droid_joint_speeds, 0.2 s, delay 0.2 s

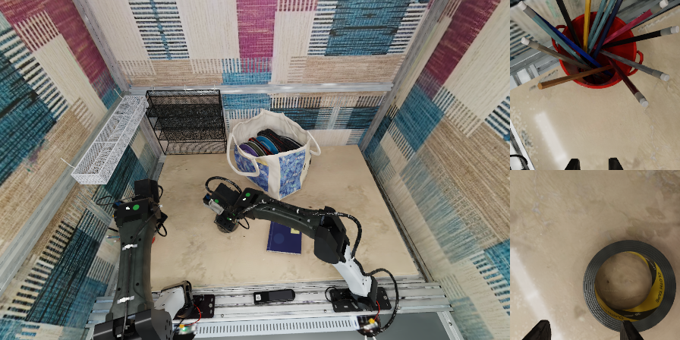R joints 60 129 119 -52 -1 1, 266 175 107, 22 41 -89, 87 -49 -1, 49. L joints 12 63 67 -75 -23 -47, 195 416 200, 22 44 -87, 89 -45 0, 20. Camera -133 66 869, 65 -2 -76, -4 -100 0

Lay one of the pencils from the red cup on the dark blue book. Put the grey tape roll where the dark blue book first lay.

[0.00, -0.01, -0.01, 0.00, 0.00, 0.00, 0.50, 0.00, 0.00, 0.00, 0.01, 0.00, 0.00, 0.79]
